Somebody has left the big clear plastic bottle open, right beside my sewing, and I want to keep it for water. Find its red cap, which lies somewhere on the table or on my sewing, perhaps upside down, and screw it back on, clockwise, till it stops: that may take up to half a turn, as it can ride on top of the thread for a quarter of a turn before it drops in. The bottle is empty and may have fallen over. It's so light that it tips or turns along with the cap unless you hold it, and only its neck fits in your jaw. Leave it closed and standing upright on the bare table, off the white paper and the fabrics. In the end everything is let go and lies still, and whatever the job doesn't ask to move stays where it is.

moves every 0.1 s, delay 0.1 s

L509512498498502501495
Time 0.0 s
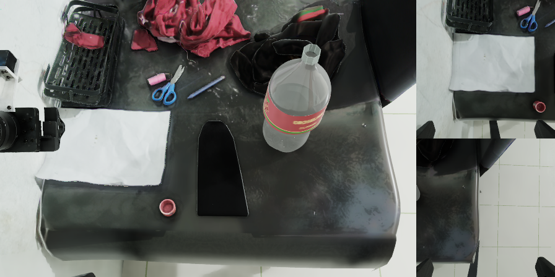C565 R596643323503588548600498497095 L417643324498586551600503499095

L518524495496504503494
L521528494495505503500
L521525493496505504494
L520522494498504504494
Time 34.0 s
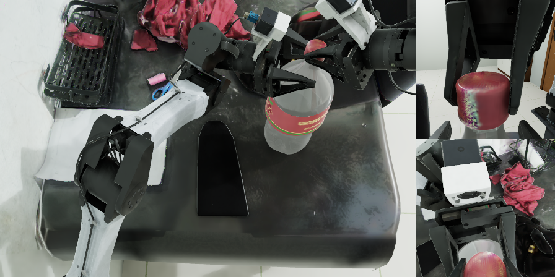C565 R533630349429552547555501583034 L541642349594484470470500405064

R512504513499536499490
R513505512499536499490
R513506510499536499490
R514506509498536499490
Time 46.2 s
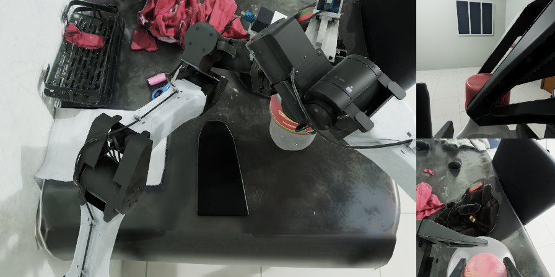C565 R537633352528555579595498468034 L540642350594484470470500405060

R496499502 L504501499
R496499501 L504501499
R496499501 L504501499
R496499501 L504501499
R496499501 L504501499
R496499501 L504502499
R496499501 L504501498
R496499501 L504501499
R496499501 L504501498
R498499502 L502499499499500500535
R499498503 L500496501499500500535
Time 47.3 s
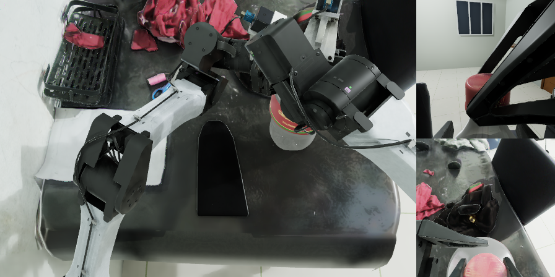C565 R536632352527554580595498469034 L540643350594484471470498405075

R504500503 L500493500501500499520
R513500503 L498484498504500497500
R515500503 L498483496505500497500
R516500503 L498482496505500496500
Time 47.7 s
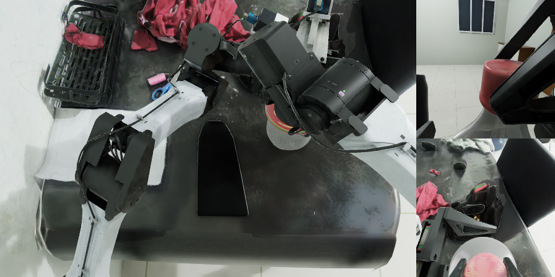C565 R534632352525553581596498471034 L540646351595485472470494405094

R516500503499502502528 L486482500505500496500
R516500502499503502528 L474481505505500496500
R516501502499503502525 L464482508505500496500
R519500500499504500500 L457478509508500495500
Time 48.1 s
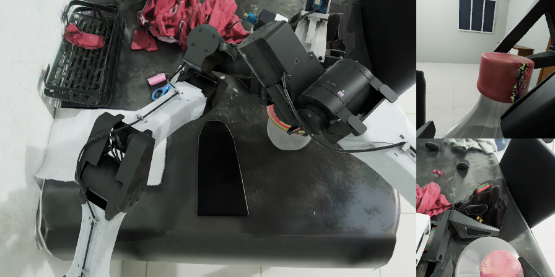C565 R533632353523553581596499473060 L539647351595486472470489405094

R520498489498505499500 L460476508510500495500
R517495479498505499500 L468475502511501495500
R515491472498505499500 L478476496511502495500
R514488470499505499500 L484478494511502495500
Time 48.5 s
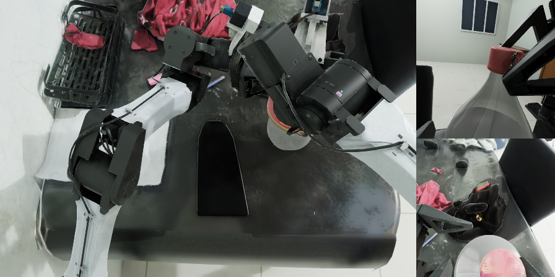C565 R533634352524555580596499472061 L530647356595485473471488405094

R512483471500504499500 L487478494511501495500
R515480476502505499500 L488477495512500495500
R517477480503505499500 L488476496512500494500
R518477482504505499500 L488476496512500495500
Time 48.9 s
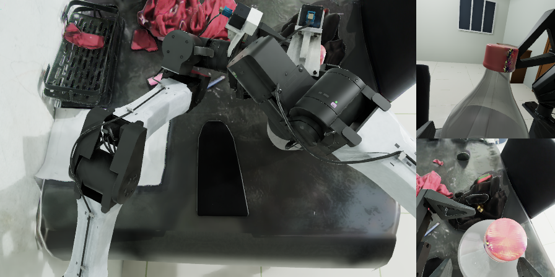C565 R530635346523557579596498474061 L530648355595485472470487406094

R518478484504505499500 L488476497512500495500
R518478484504505499500 L489477498511499495500
R518477484504505499500 L492478497510499495500
R517476484504505499500 L495480496508500496500
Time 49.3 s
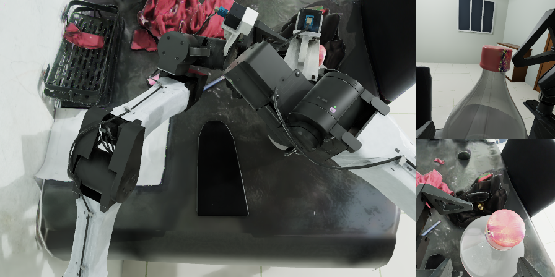C565 R529634344522557579597498474061 L528647355595485471470492405094

R518478486504505499500 L498482495506500497500
R520480489504505499500 L499485495504500498500
R521483490503505498500 L499490497
R521483491503505498500 L499492497
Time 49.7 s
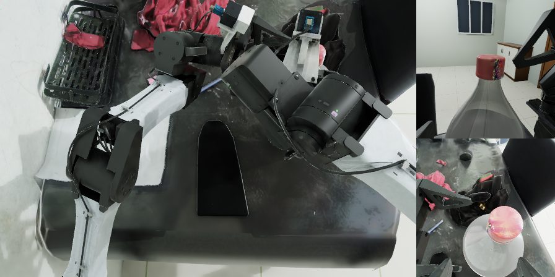C565 R529632343521557579597500474061 L527644355594484470470497405094

R521483491503505498500 L500496498
R521483491504505498500
R518484492503505499500 L501502501
R514488494503504499500 L501503501
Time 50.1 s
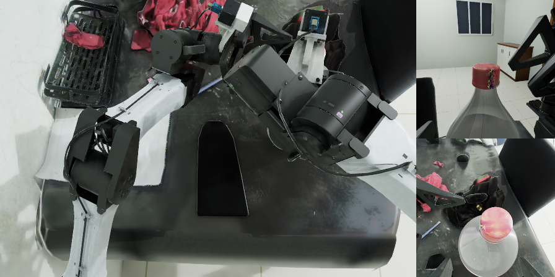C565 R532629341524555580596500472061 L527641354594484470470499405094

R508495498 L501503501
R503503500 L501503501
R500505501 L501503501
R499505501 L501503501
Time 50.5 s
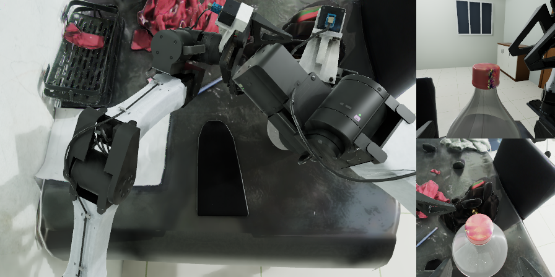C565 R534627340526553581595500469061 L527641354594484470470500405094

R498505501 L501503501
R498505501 L501503501
R498505502 L501502501
R498505502 L501502501
R498505501 L501503500
R498504501 L501502501
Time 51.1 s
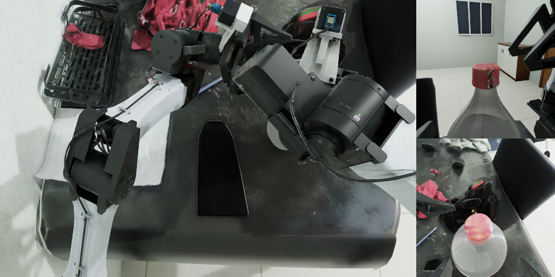C565 R534627340526553580595500469061 L527641354594484470470500405094

R498503501 L500502501
R498502502
R498502501
R498502501
R498502501
R498502502
R498502501
R498502501
hold
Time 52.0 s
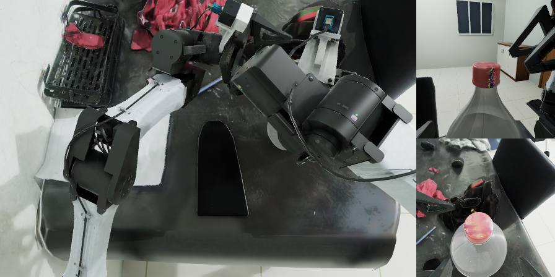C565 R534628340527554580595499469061 L527641354594484470470499405094

hold
hold
hold
hold
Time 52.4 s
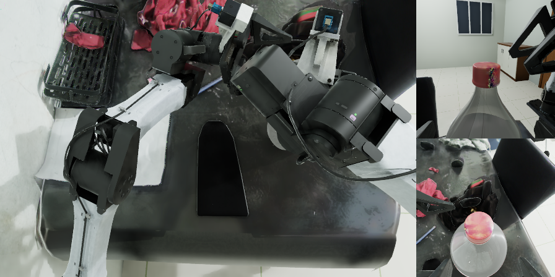C565 R534628340527554580595499469061 L527641354594484470470499405094

hold
hold
hold
hold
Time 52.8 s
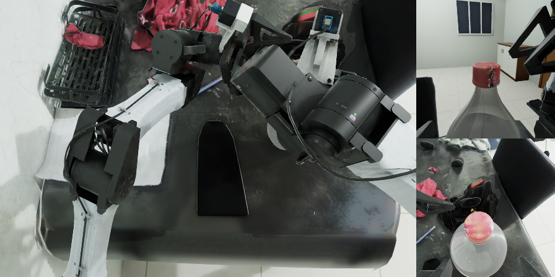C565 R534628340527554580595499469061 L527641354594484470470499405094

hold
hold
hold
hold
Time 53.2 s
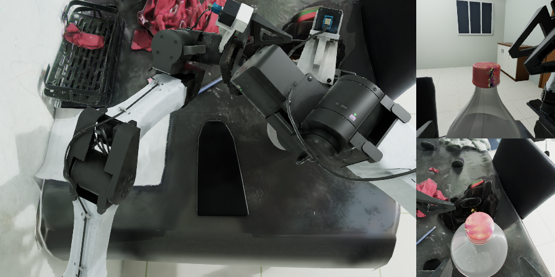C565 R534628340526554580595499469061 L527641354594484470470499405094

done
